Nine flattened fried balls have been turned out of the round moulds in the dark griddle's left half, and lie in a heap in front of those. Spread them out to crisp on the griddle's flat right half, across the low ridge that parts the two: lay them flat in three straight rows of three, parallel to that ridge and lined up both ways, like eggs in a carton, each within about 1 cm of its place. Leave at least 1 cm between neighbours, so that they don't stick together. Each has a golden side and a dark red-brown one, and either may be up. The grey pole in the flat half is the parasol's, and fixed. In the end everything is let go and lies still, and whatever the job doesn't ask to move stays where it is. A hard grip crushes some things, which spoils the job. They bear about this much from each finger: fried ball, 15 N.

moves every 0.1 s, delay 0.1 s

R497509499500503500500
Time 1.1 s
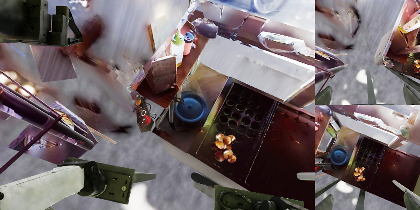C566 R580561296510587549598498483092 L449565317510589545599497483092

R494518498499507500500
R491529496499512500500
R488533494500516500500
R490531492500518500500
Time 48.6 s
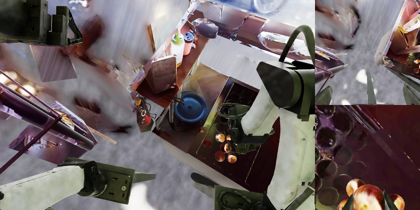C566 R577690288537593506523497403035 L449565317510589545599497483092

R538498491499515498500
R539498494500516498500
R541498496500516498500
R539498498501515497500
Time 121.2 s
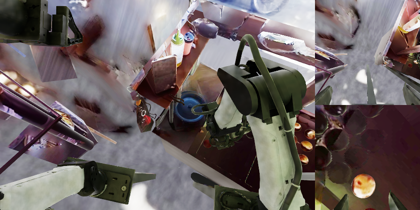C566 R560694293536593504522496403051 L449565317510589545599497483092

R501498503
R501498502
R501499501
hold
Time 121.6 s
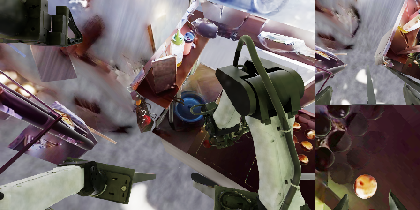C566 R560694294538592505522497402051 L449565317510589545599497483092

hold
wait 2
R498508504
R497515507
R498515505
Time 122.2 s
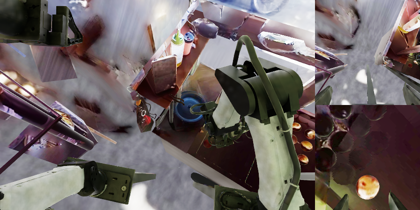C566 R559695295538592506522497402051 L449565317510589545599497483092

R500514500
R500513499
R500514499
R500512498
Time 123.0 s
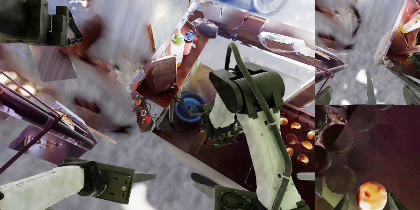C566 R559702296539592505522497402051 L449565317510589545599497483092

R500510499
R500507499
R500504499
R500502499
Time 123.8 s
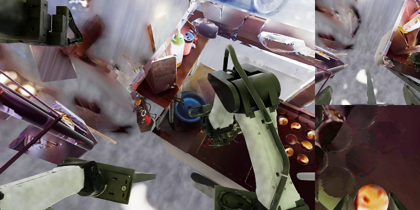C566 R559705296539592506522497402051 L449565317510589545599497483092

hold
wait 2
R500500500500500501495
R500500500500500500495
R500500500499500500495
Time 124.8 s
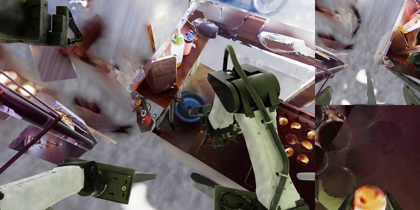C566 R559705296538592506522497402041 L449565317510589545599497483092

R500500499499500500495
R500500499499500500495
hold
hold
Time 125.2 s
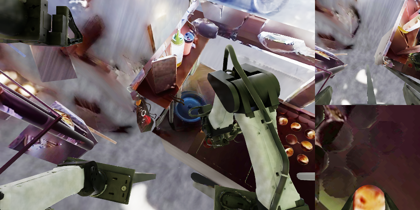C566 R559705297538592506522497402035 L449565317510589545599497483092

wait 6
R499494505502500501500
R497487510503500501500
R498480508503500501500
R498472509503500501500
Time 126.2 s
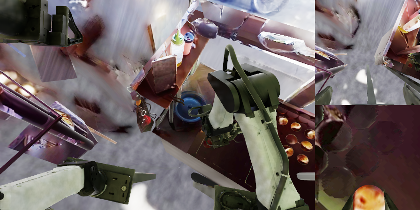C566 R559704296539592506522497402035 L449565317510589545599497483092

R498470505
R500472501501500501500
R500481500
R499487502
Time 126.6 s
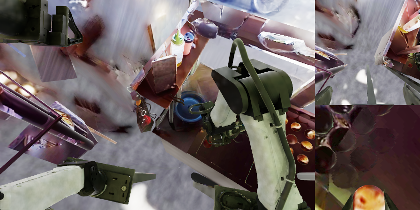C566 R559698296539592505522496403035 L449565317510589545599497483092

R498491505
R499491505
R499491505
R498491505
R499493505
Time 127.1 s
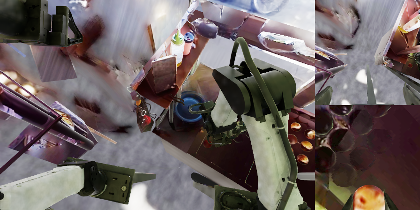C566 R559696296538592505522496403035 L449565317510589545599497483092

R499496502
R500499500
hold
hold
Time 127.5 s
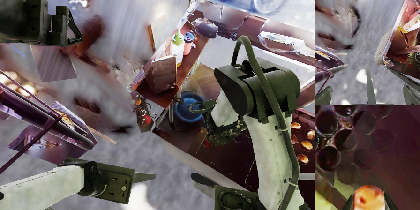C566 R559695297538592506522498402035 L449565317510589545599497483092

hold
R510498501
R519497501
R532495502
R539495505
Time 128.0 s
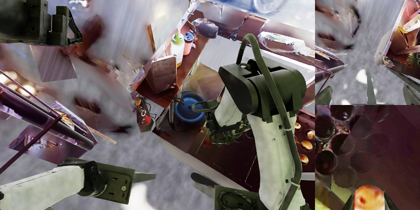C566 R562694296538592505521497402035 L449565317510589545599497483092

R537495505500497499500
R537495505499496499500
R538495505499495500500
R540495506500495500500
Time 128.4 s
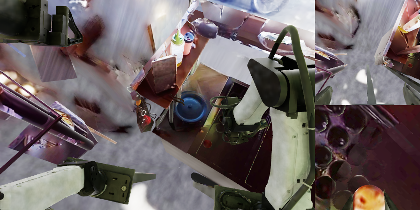C566 R575693297538592504519497402035 L449565317510589545599497483092

R541495506500495500500
R540496505500495500500
R539497506500495500500
R541497509500495500500
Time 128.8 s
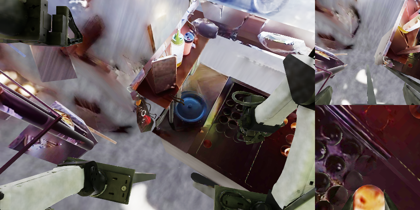C566 R589692297537593503518496402035 L449565317510589545599497483092

R542498510501494500500
R543498515502495499500
R543500514502495499500
R544502514502495499500
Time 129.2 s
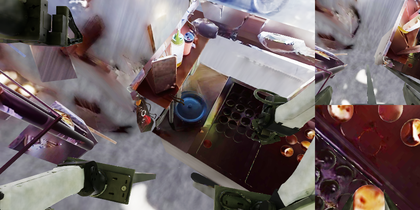C566 R602691297537593503519496402035 L449565317510589545599497483092

R542505511501495500500
R538513507500496500500
R531522503498496501500
R524527498497496502500
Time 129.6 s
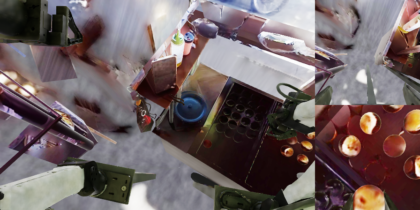C566 R617690302539592507519500402035 L449565317510589545599497483092

R517525496497496502500
R509525497498497502500
R503525499498497502500
R500525499498498502500
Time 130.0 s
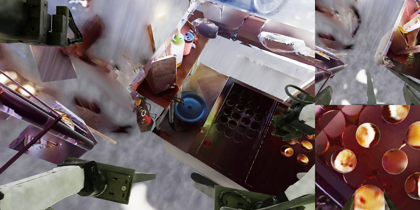C566 R623695301538592506521498402035 L449565317510589545599497483092

R501523499
R502521499
R501518499
R501517498
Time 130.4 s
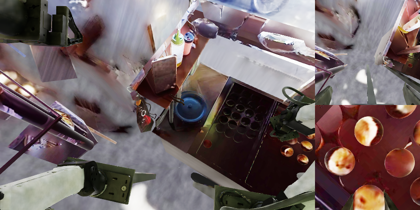C566 R622699301537593505522497403035 L449565317510589545599497483092

R502518499
R502519500
R501517499
R501514498
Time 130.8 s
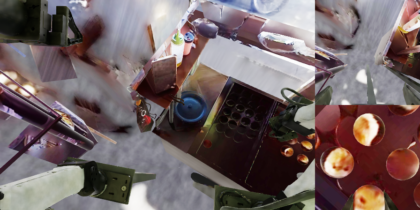C566 R623702301537593505522497403035 L449565317510589545599497483092

R501512499
R501511499
R501511499
R501512499
R500509498
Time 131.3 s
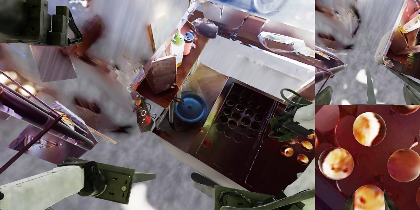C566 R623703301537593506522497403035 L449565317510589545599497483092

R500505498
hold
hold
hold
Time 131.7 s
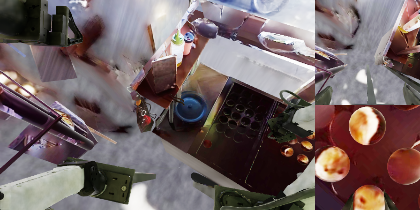C566 R623705301536593506523497403035 L449565317510589545599497483092

hold
hold
R500501500500500500514
R500500500500500500514
R500500500500500500507
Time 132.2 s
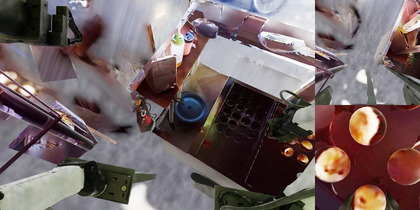C566 R623705301536593506523497403044 L449565317510589545599497483092

hold
R503489505502500499500
R507478510503500498500
R507468509503500498500
R506459509503500498500
R497451506503496498500
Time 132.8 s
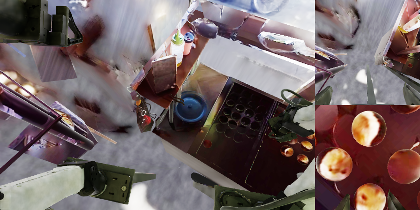C566 R623702301537593506523498403048 L449565317510589545599497483092

R486448503502491498500
R474458500501484499500
R468469502501478499500
R463480503501473499495
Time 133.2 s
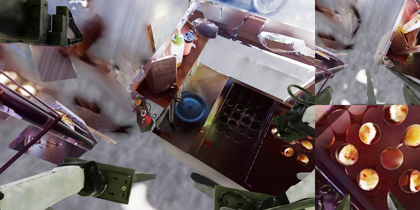C566 R620689300537592511530499405048 L449565317510589545599497483092

R462485502500471499495
R463487502500470499500
R464487504500470499500
R463488504500469499500
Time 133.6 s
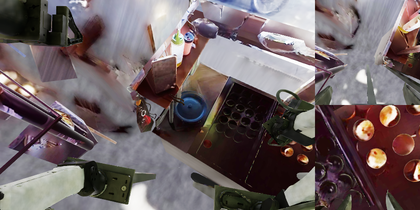C566 R608687298533592520554499416044 L449565317510589545599497483092

R463488504501469499500
R463489504501469499500
R462490503501470499500
R461490503501470499500
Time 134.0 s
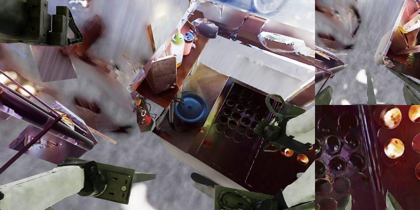C566 R597687297527592528576498435044 L449565317510589545599497483092

R461491502501470500500
R461491501501470500500
R461491501502470500500
R460492500502469500500
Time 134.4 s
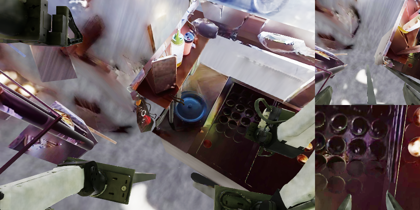C566 R586686296518592535591497459044 L449565317510589545599497483092

R460493498501469500500
R459495496500470500500
R458496495500470500500
R458496494500470501500
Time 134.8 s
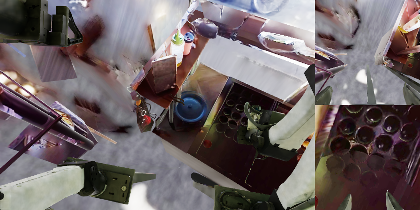C566 R575685296508592539599497487044 L449565317510589545599497483092

R458498492500470501500
R458500490499470501500
R457502487498470501500
R457504483497470501500
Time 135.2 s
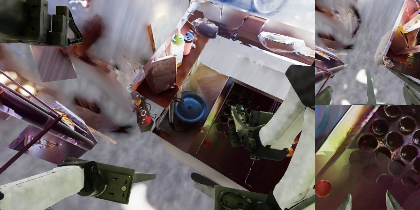C566 R564685295497591541599496517044 L449565317510589545599497483092

R458505480497471501500
R459506481497473502500
R462506482497477502500
R466506484497481502500
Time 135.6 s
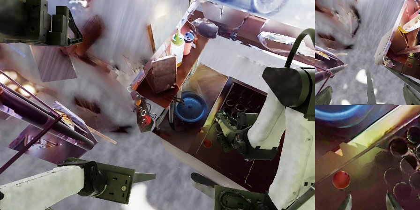C566 R552687291486592537590496543044 L449565317510589545599497483092

R474504488498486502500
R481506491499490502500
R485507494499493501500
R486508494499495501500
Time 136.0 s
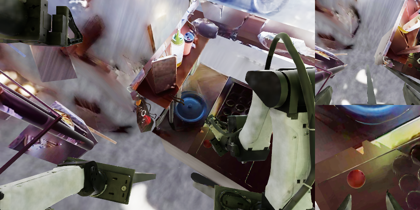C566 R546689288481593533584497555044 L449565317510589545599497483092

R487506495499496501500
R489506496499497501500
R490506496
R491506496
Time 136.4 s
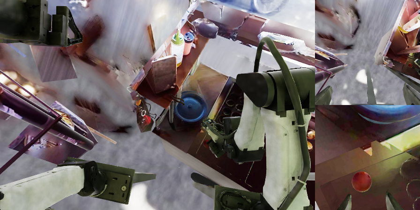C566 R543692287480593532581498559044 L449565317510589545599497483092

R492505495499499501500
R494503496
R495501497
R495499498
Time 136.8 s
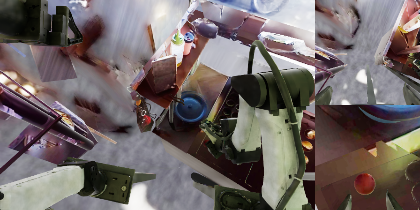C566 R542694286479593531580498559044 L449565317510589545599497483092

R495499498
R496499498
R496499498
R497499499
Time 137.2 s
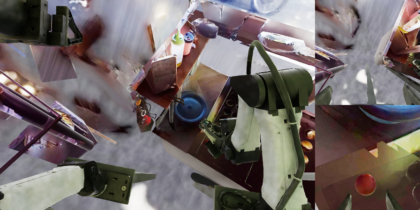C566 R542694286479593531580498560044 L449565317510589545599497483092

R498499499
hold
hold
hold
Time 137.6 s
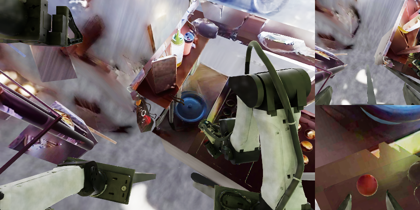C566 R541694286479593531580499559044 L449565317510589545599497483092

R498508500
R496515501
R497516501
R499516499
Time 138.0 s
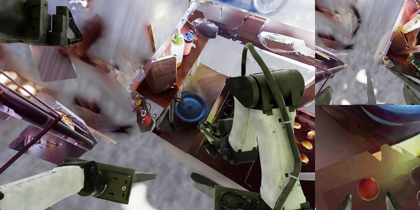C566 R540696286478593531580499560044 L449565317510589545599497483092

R501514501
R501515501
R501513500
R501511501
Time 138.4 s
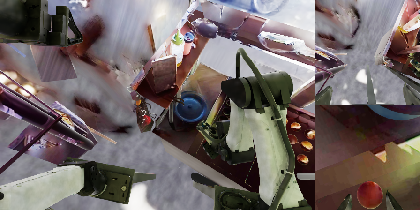C566 R540701286478593531580499560044 L449565317510589545599497483092

R501511500
R501511500
R501510500
R501507500
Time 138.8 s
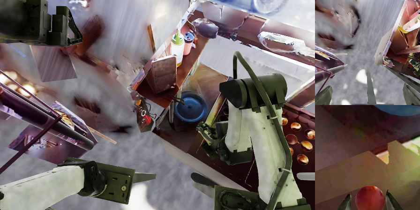C566 R540703286478593530580499560044 L449565317510589545599497483092

R501504501
R501503500
R501503501
R501503501
R501503501
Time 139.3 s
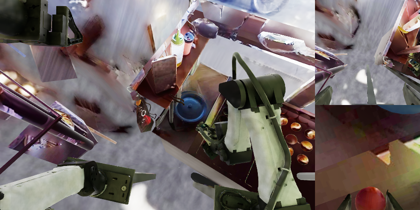C566 R540704286478593531580499560044 L449565317510589545599497483092

R501502500
hold
hold
hold
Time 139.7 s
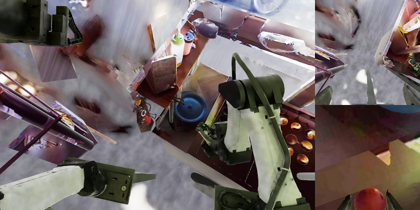C566 R540705286479593531580499560044 L449565317510589545599497483092

R501501500500500500495
R500500500500500500495
R500500500500500500495
R500500500500500500495
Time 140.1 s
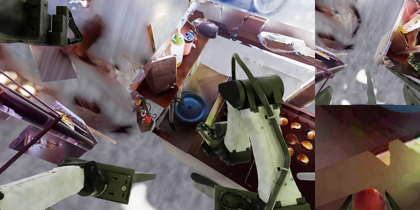C566 R540705286479593531580499560039 L449565317510589545599497483092

R500500500500500500495
R500500500500500500495
R500500500500500500495
hold
